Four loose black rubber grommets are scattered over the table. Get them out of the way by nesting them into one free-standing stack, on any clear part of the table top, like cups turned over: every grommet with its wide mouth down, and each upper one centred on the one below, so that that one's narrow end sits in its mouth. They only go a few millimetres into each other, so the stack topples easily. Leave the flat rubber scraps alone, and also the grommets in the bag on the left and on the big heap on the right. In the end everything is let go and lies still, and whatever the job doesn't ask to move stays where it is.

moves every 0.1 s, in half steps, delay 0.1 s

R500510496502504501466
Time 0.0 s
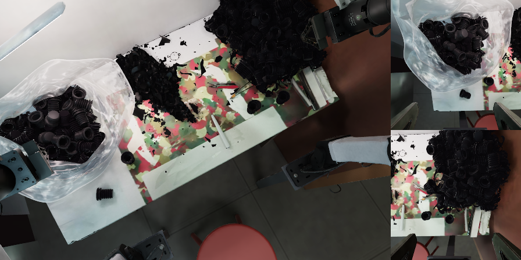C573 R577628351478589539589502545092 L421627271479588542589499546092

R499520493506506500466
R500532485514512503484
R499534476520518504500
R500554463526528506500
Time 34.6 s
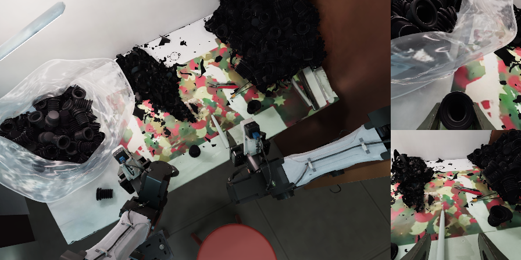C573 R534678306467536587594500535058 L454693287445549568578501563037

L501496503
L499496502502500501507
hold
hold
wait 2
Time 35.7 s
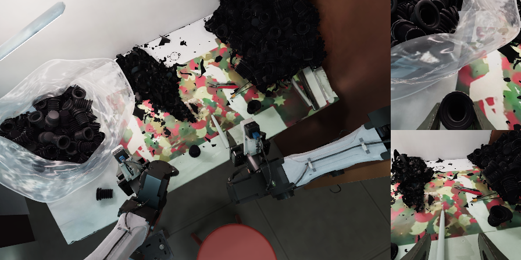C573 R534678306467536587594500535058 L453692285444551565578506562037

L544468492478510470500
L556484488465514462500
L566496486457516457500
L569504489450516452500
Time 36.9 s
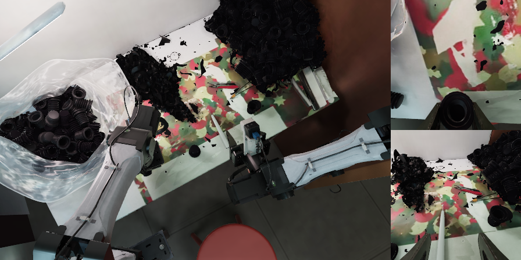C573 R534678306467536587594500535058 L468689281488599495594513533037

L529516525463516468500
L524518520471514471500
L519518516476510475500
L514520512480506479500
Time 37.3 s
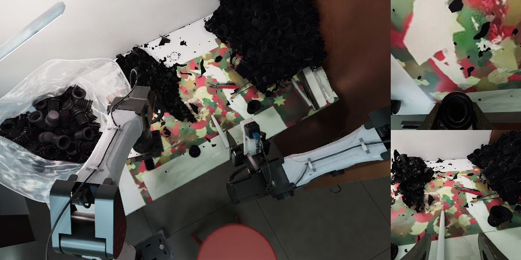C573 R534678306467536587594500535058 L470692285498597476597508524037

L514520508483504484500
L512522503488502487500
L512522498491500490500
L510514497495498491500
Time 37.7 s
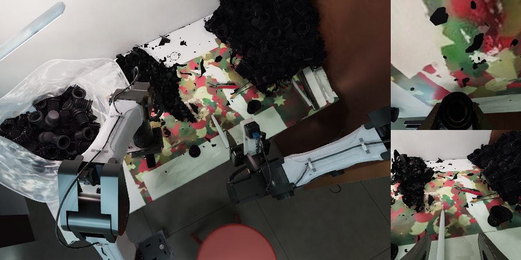C573 R534678306467536587594500535058 L471695287503595468598504519037

L510510497496498494500
L508506497496498494500
L508506497496498494500
L508506497496496494500
L508506497496496494500
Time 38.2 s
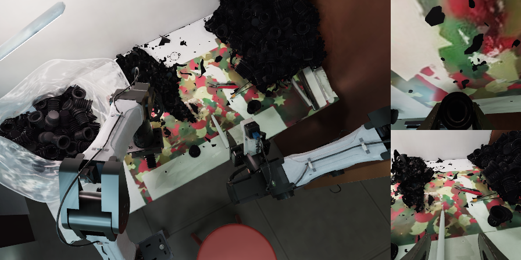C573 R534678306467536587594500535058 L471696287504594467598503519037

L506506496495496496500
L504504500
hold
hold
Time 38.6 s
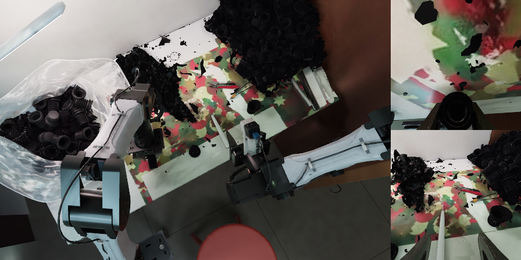C573 R534678306467536587594500535058 L472697287506594465598501520037

hold
hold
hold
hold
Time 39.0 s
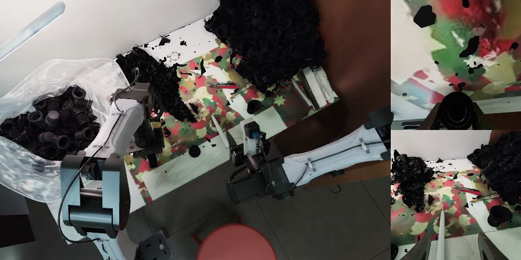C573 R534678306467536587594500535058 L472697287506594466598501520037

hold
L499500497500500500521
L499500497500500500521
L499500497500500500512
hold
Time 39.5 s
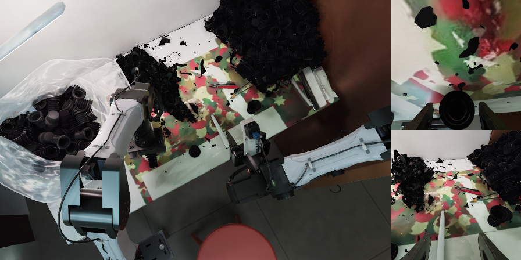C573 R534678306467536587594500535058 L472697287506594466598501520057

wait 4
L499488502
L499474504
L498452510504500501500
L499434519510500502500
L502432512528500505500
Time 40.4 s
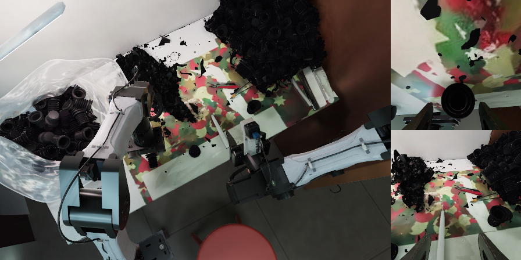C573 R534678306467536587594500535058 L472694287506593464598501520057

L506434500543500506500
L512452475558502512500
L517476453562502516500
L515496441563500521500
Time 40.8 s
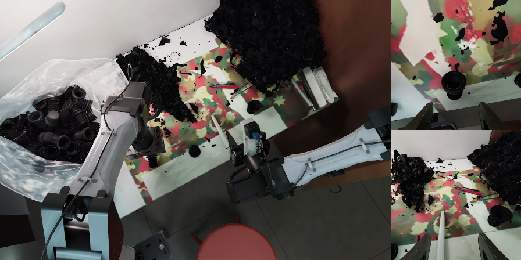C573 R534678306467536587594500535058 L473687287506599488598497520057

L506504442565496522500
L498506452566494522500
L490506460568492523500
L483506472564490523500
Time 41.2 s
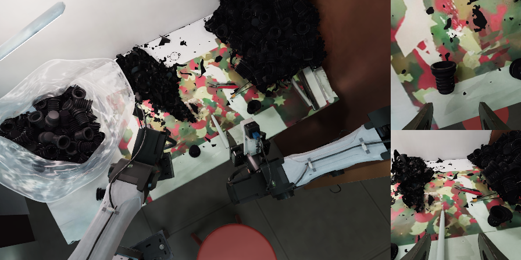C573 R534678306467536587594500535058 L477688280501597523598495517057

L477506478559488524500
L473504487552488521500
L471502493548488519500
L473498498540488518500
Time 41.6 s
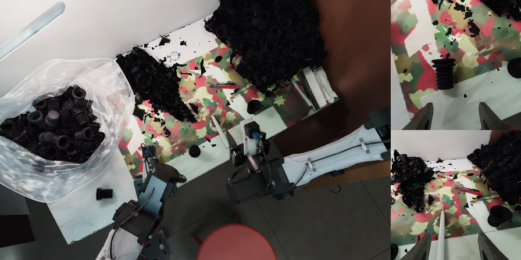C573 R534678306467536587594500535058 L478691276494582557599496516057

L475498497534490518500
L477496497529490514500
L479494498527492513500
L481494499522492511500
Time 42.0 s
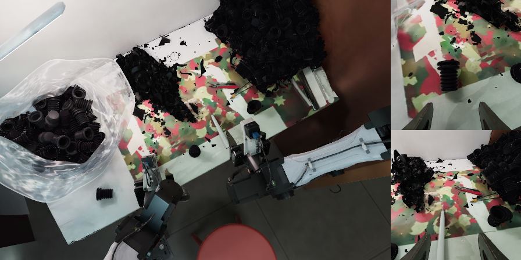C573 R534678306467536587594500535058 L477692275490570570598497517057

L483494500520494510500
L486494498514494508500
L488494497510496508500
L490494498506496507500
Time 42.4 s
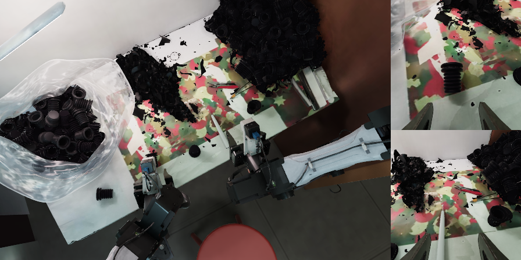C573 R534678306467536587594500535058 L476692275487565575598498518057

L492494499507496505500
L492494499505498504500
L494494500
L496496500
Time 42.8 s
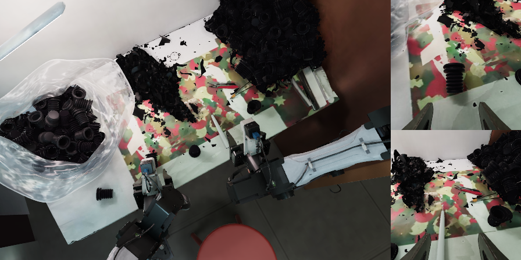C573 R534678306467536587594500535058 L475691275485563576598499519057

hold
hold
hold
hold
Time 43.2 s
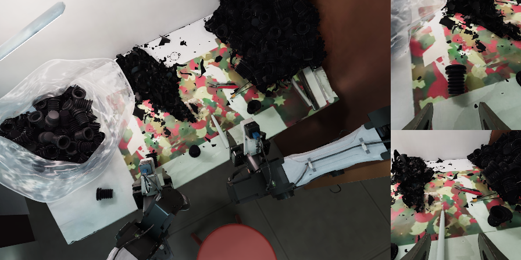C573 R534678306467536587594500535058 L475691275484562577598500520057

L499508508500498500500
L495516517502496501500
L490526526501494503500
L484532524498494506500
L485532520495498507500
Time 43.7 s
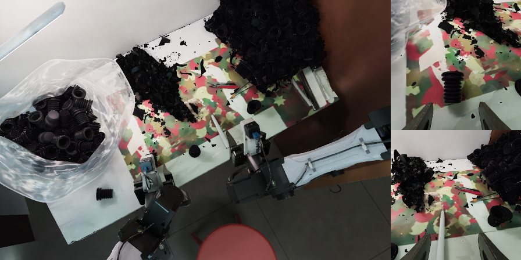C573 R534678306467536587594500535058 L475692279484559579597497522057

L489528517493500506500
L492526514491502505500
L497524512492504503500
L502518512494506500500
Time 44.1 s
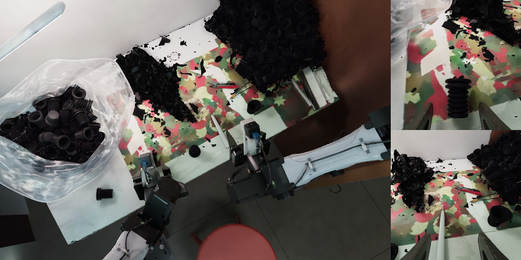C573 R534678306467536587594500535058 L473695282480559578597499525057

L502518512496506500500
L501518513496506500500
L501520509493506501500
L501518503491504501500
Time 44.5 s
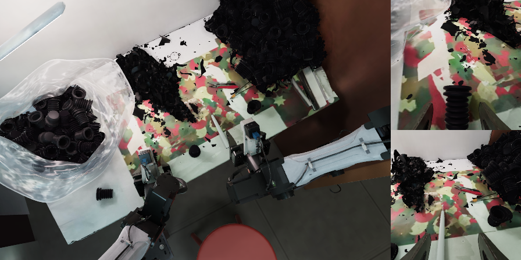C573 R534678306467536587594500535058 L472697285480559579597499525057

L504512501494504500500
L506508502496504499483
L506508502496504499483
L506508502496504499491
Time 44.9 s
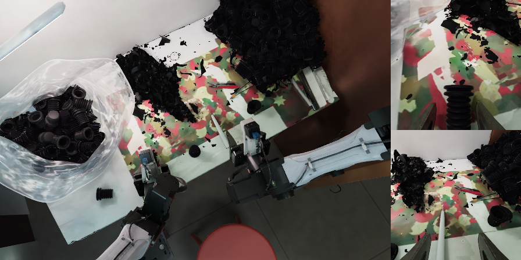C573 R534678306467536587594500535058 L472698284480560578597500525045

L503506503
L503502503
hold
L503498503500502500482
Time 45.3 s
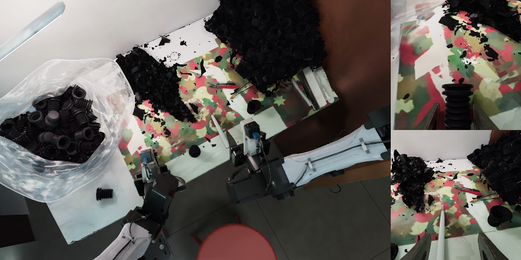C573 R534678306467536587594500535058 L472699284481561577597500523041

L501498503500500500482
L501498503500500500491
L501498503500500500494
L499498502500500500494
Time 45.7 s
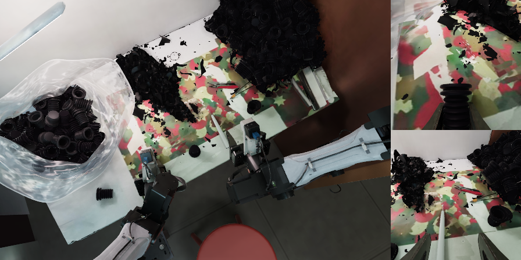C573 R534678306467536587594500535058 L472699284482561577597500523029

L499498502500500500494
L499498502500498500504
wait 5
R510504506 L499486502501500498506
R518508514496502499500 L500474500
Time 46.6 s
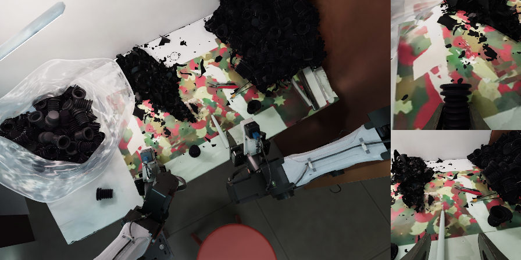C573 R534678306467536587594501535058 L472699285482562576597501523029

R539518526493506497500 L506456502499496493500
R555530535490506492500 L516442509497494486500
R564540539487506488500 L528428516493488474500
R565542537486506488500 L536424517488484465500
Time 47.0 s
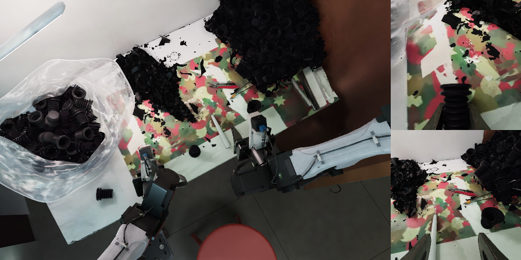C573 R538677310469537588595504532058 L472696283479567572597505524029

R559540530486504486500 L545422518482478454500
R550540525488502487500 L551422518478472448500
R542536519490500487500 L557430519472468441500
R539536516491498486500 L561442516466466439500
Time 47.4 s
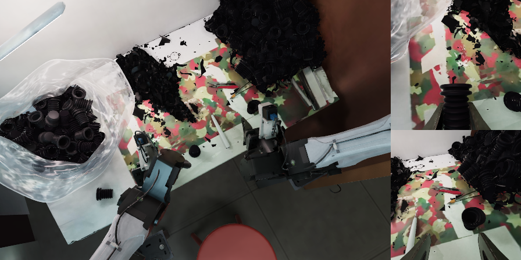C573 R547680317475542587597505526058 L477682285483581556593494536029

R532532513490498487500 L563454510460466439500
R529530509492498488500 L567458510460466439500
R521528502494496489500 L570466509458466438500
R516526498494496489500 L570470509456466437500
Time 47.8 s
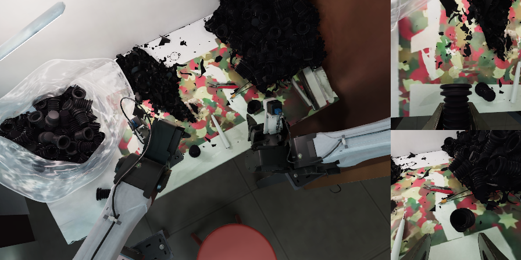C573 R551682319477545586597504524058 L484673287497594534581482555029

R512524498495496491500 L569480506454468438500
R510522497494498493500 L569484504454468438500
R510522497496498494500 L571492500453468440500
R510522496496498494500 L573494501451468439500
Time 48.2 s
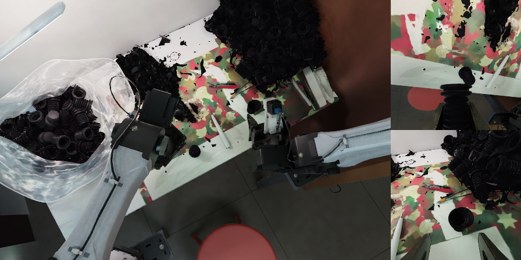C573 R551683319477546586597503525058 L491670289519598511564479574029

R510518497496498494500 L570500502451468439500
R505512498 L570504502450468441500
R503508499 L565508500453470445500
L558510500456472448500
